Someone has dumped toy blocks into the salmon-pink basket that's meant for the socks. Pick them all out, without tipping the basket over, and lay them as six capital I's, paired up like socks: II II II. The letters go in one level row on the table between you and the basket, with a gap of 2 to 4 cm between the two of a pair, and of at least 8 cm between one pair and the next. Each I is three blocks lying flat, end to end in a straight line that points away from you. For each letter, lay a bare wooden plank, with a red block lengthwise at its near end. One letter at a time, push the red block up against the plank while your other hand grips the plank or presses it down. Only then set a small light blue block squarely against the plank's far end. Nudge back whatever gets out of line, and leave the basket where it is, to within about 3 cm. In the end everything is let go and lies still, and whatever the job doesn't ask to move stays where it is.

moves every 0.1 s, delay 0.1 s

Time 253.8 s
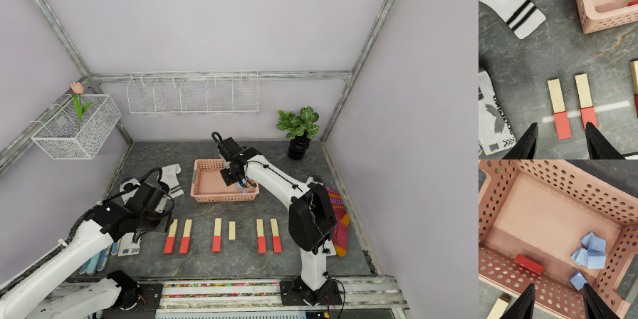C551 R487663363480591536588501547050 L432665311507592539598501479050

R494493500501498502500 L500502495
R495493500501498502500 L501502495
R494492500502498502500 L501502495
R495493500502498502500 L501502495
R495493500501498502500 L500502495
R494493500501498502500 L500502495
R494493500501498502500 L501502495
R495493500502498502500 L501501495
R495493500502498502500 L501501495
R495493500501498502500 L501501495
R493496500499494502478 L501501496
R492498500497489501478 L501501496
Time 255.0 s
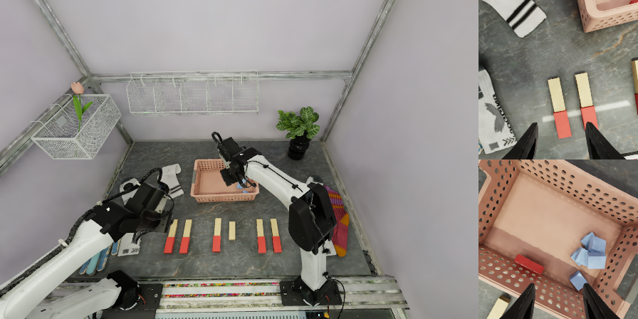C551 R487663362480591536588501547050 L432665311507592538598501479050

R490502501495483500488 L501501496
R490504501493479500500 L501501496
R490505500492476501500 L501501496
R493506499490475502500 L501501496
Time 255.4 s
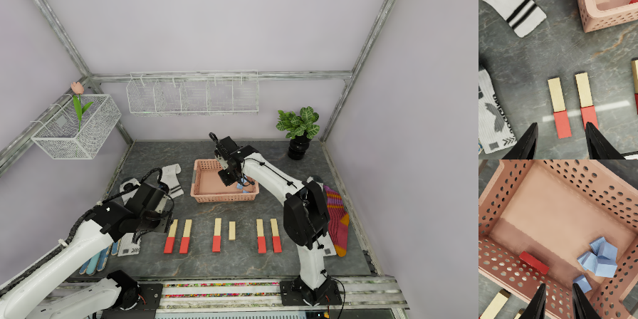C551 R484665362477593529582502557028 L432665311507592538598501479050

R493505497490474503500 L501501496
R493505495490473505500 L501501497
R493505492489472507500
R492504491489472508500
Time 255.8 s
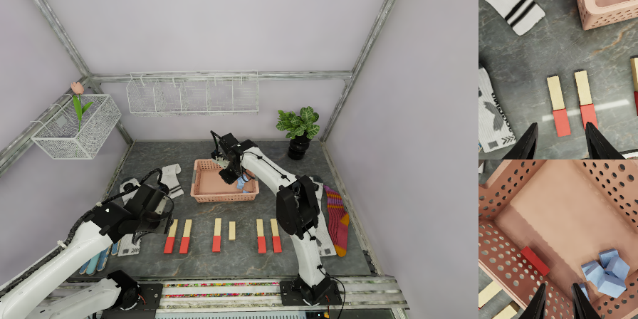C551 R483669362471595512566510575028 L432665310507592538598501479050

R493503491490472510500
R493502490490472511500
R494500489490473514500
R494499489490473516500
